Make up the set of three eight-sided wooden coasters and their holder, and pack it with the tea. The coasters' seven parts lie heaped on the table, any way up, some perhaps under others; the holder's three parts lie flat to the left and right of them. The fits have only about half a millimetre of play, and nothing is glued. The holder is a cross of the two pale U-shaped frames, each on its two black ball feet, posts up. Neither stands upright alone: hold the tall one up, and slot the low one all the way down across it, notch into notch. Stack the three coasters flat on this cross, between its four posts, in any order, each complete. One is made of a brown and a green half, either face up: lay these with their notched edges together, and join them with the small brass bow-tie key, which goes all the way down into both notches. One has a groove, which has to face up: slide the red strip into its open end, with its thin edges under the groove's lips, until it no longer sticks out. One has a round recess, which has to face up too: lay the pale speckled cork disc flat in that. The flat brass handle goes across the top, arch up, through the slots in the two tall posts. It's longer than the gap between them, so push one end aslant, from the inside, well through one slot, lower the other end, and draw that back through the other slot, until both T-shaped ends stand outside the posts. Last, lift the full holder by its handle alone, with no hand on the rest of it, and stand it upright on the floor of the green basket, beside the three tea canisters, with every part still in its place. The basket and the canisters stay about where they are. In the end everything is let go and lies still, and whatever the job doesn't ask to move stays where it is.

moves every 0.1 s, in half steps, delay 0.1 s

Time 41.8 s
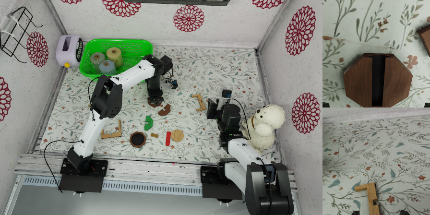C562 R555700363485543589598518508038 L488722384499600500520501402092

R454556421437510519500 L500488500
R452546419441512514500 L502490500
R471536436455512509500 L502490500
R475532438458516503500 L502490502
R471526436460516497500 L500490502
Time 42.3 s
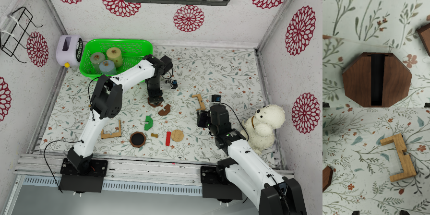C562 R544706351480566572596529500038 L488721384499600500520500402093

R455518433462512495500 L500490502
R455512435465516493500 L500492500
R463516437467520490500 L500498500
R467516438471520488500
R470512442479522486500 L500506498
